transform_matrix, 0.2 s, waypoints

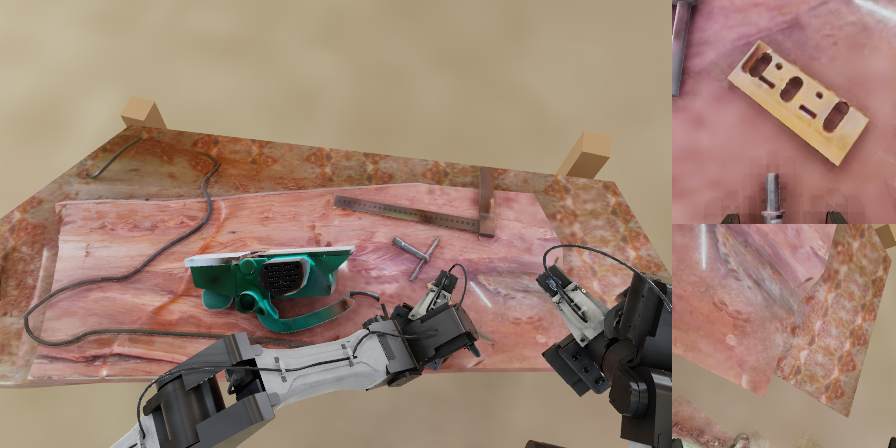R 184 -369 222, 53 -21 -82, 47 -73 49, 92. L 257 -185 14, 51 -31 -81, -53 -85 0, 40. Camera -12 -30 893, 47 -1 -88, -3 -100 0
right matrix: 0.703 0.469 0.534 0.184 0.648 -0.732 -0.210 -0.369 0.293 0.493 -0.819 0.222; gripper: 0.092
left matrix: 0.684 -0.525 0.506 0.257 -0.425 -0.851 -0.309 -0.185 0.592 -0.004 -0.806 0.014; gripper: 0.040

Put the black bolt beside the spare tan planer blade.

right matrix: 0.703 0.469 0.534 0.184 0.648 -0.732 -0.210 -0.369 0.293 0.494 -0.819 0.222
left matrix: 0.681 -0.530 0.506 0.258 -0.430 -0.848 -0.309 -0.186 0.593 -0.008 -0.805 0.056; gripper: 0.041
